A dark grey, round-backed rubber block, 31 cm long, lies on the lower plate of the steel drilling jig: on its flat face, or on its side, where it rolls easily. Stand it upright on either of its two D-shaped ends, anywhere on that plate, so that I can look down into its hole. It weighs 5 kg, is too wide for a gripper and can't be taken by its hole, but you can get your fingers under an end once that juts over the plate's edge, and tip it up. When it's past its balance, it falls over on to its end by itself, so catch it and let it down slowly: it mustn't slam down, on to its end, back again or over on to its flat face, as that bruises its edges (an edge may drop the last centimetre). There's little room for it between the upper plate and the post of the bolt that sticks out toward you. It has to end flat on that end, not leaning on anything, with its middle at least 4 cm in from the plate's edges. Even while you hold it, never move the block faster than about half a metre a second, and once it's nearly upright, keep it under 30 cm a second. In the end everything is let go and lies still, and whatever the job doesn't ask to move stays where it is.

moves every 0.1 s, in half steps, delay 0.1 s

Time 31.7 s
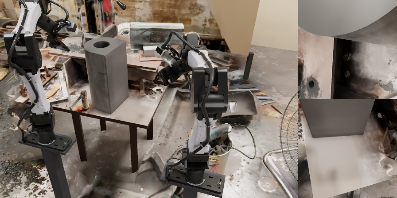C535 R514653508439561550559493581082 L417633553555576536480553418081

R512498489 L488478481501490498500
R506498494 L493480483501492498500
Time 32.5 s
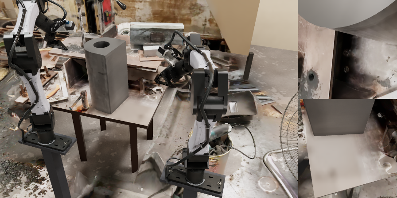C535 R516653507438561550558491581082 L416631552554575538484553417081

R502504501 L502494494
R502504501
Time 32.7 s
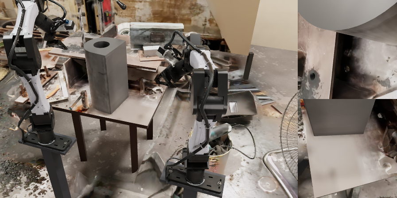C535 R516652507438560550557491581082 L416630551554575538484554417081

R499504502
R499504502
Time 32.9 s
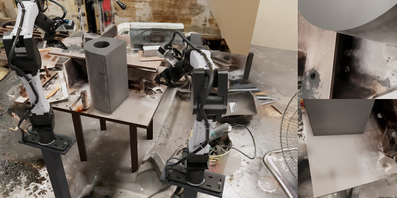C535 R516652507438560550557491581082 L416630551554575538485554417081

R500504500
R499504502
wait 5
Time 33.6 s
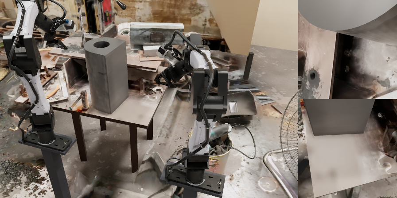C535 R516653507438561550557491581082 L416630551554575538485554417081

hold
hold
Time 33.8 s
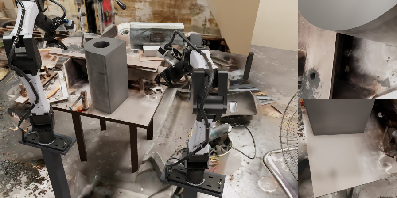C535 R516653507438561550557492581082 L416630551554575538485554417081

hold
hold
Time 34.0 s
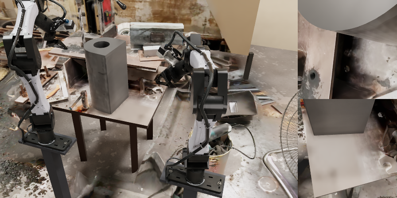C535 R516653507438561550557492581082 L416630551554575538485554417081

hold
hold
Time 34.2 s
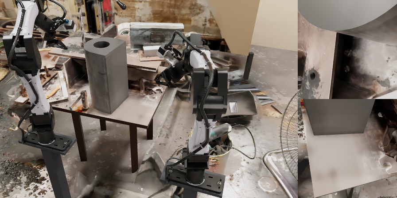C535 R516653507438561550557492581082 L416630551554575538485554417081

done
